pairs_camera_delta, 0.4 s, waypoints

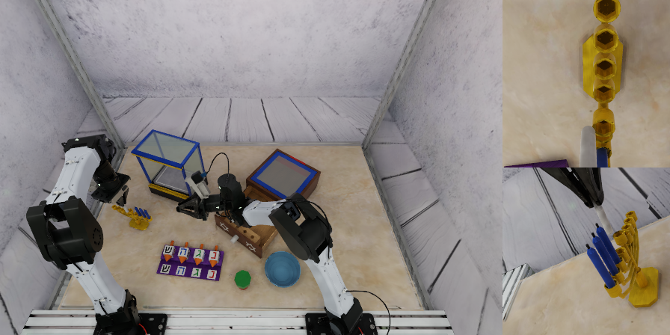R -229 129 854, -99 12 4, -1 -37 93, 23. L -423 115 855, 2 69 73, 31 -69 65, 8. Camera 879, 0 -65 -76

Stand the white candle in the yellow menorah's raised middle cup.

R: position x=+0 y=+0 z=+0 rotation rx=-0.1 ry=+0.1 rz=+0.0 grip=+1 | L: position x=+1 y=-1 z=+0 rotation rx=+1.3 ry=-0.3 rz=+0.2 grip=-5
